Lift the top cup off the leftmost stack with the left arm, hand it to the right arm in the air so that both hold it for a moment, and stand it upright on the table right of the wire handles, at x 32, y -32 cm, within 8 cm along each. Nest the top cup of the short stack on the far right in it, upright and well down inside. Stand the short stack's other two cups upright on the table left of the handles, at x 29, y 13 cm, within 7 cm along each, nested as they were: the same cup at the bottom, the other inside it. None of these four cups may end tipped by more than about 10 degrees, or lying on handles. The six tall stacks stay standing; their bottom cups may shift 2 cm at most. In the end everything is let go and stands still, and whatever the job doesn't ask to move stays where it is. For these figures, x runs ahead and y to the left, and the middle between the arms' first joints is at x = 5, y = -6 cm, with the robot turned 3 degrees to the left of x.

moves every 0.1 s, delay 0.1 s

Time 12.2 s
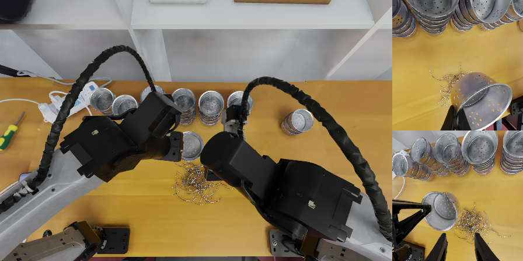C569 R509616283468579552594534506034 L488628289533591526594471483006

R499503504 L502489506504499498494
R499503504 L501489506504499498495
R499503504 L501489506504499498494
R500503504 L501489506504499498494
R500503504 L501489506504499498494
R500502503 L501489506504499498494
R500502503 L501489506504499498494
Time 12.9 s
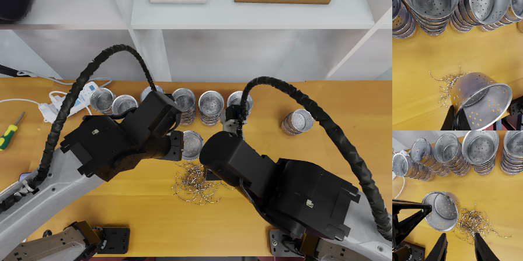C569 R509616283468579552594534506034 L489627289533591527594470483006

R501503503 L501491505504499499495
R501503503 L500493503
R501502503 L499496501
R501502503 L500497500
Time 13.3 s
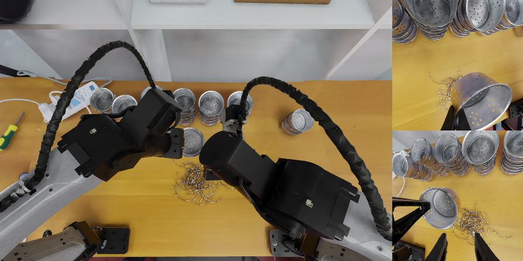C569 R509616283468579552594534506034 L489626291533590529594470483006

R501502503 L500497499
R501502503 L500497499
R501502503 L500497499
R500502502 L500497499
R500502502 L500497499
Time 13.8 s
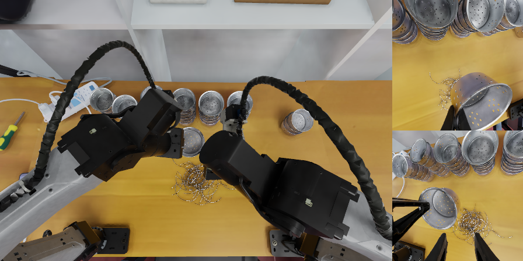C569 R509616283468579552594534505034 L489626291533590530594471483006

L500497499
L500498499
L500498499
L500498499
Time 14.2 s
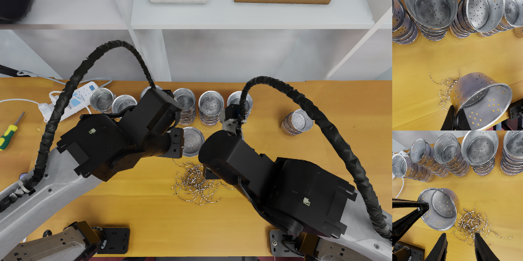C569 R509617284469579552594534505034 L489625291533589530594470483006

hold
hold
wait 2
R499499503500496500500
R497497506501491499500
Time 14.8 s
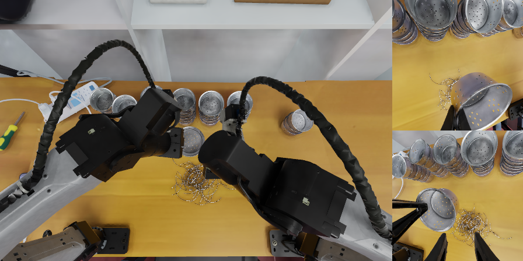C569 R509617284469579553594533506034 L489625291534589530594470483006

R495496508501486499500
R491495506500483499500
R487501506500486501500
R483505506500489502500
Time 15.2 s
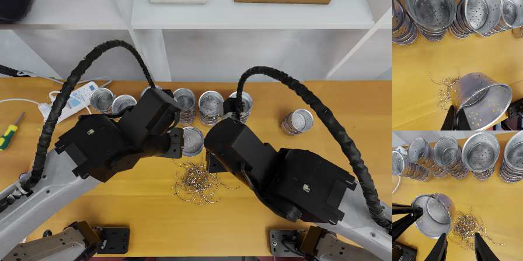C569 R510618288468580550595529515034 L489625291534589530594470483006

R482506506500493504500
R486505503500495503500
R489506502499496503500
R490504502499497503500
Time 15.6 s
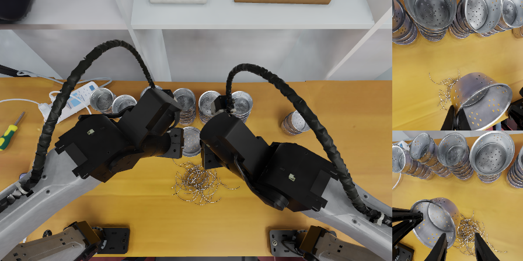C569 R507621290465580549594529520034 L489625291534589530594470483006

R491505502499498503500
R491506502499498503500
R491506502499498503500
R491505502499498503500
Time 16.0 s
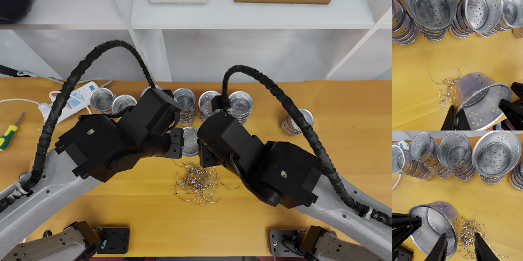C569 R506623291465580549594529520034 L489625291534589530594470483006

R491504502499498503500
R493503500498498502500
R494501499498498502500
R495499498498498502500
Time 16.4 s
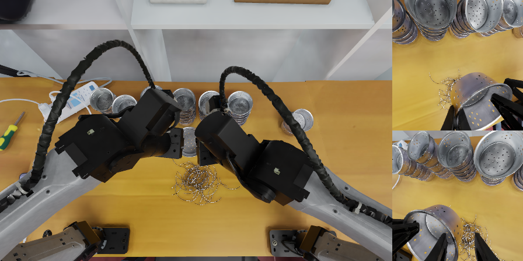C569 R505625292465580549594529520034 L489625291534589530594470483006

R495498498499498503500
R496497498499498503500
R496497498499498503500
R496498497498498503500
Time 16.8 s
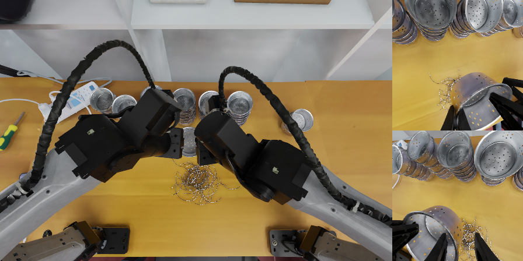C569 R505625293464579549593529520034 L489625291534589530594470483006

R496498497498498502500
R496498497498498502500
R496498497498498502500
R496498497498498502500
R496498497498498502500
R496498497498499502500
R497498497498499502500
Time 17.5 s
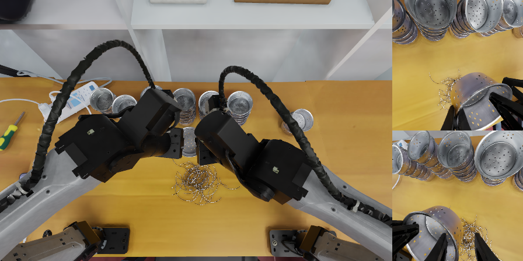C569 R504625293464579549593530520034 L489625291534589530594470483006

R497498497
R497497498
R497497498
R497497498
R497497498
R497497498
R498497498
R498497499
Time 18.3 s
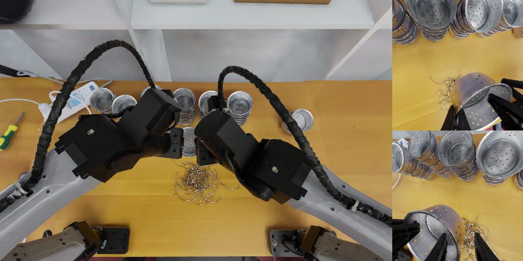C569 R504625292463580548593530521034 L489625291534589530594470483006

R499496499
R499496500
R499496500
R499496500500500501465
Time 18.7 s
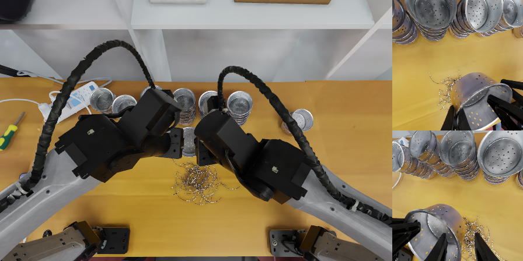C569 R504625292463580547593531521034 L489625291534589530594470483006

R500496500501500501465
R500497500500500501486
R500497499500499500492
R500497499500499500492
